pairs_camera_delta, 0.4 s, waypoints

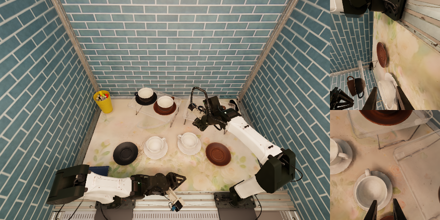R 173 70 833, -38 19 91, 68 -61 41, 25. L 86 343 718, 86 5 50, -39 68 61, 27. Camera 892, 0 -65 -76

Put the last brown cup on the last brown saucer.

R: position x=+66 y=-83 z=-17 rotation rx=-0.3 ry=+1.5 rz=-2.2 grip=+1 | L: position x=+0 y=+0 z=+0 rotation rx=+0.0 ry=+0.1 rz=+0.1 grip=+1
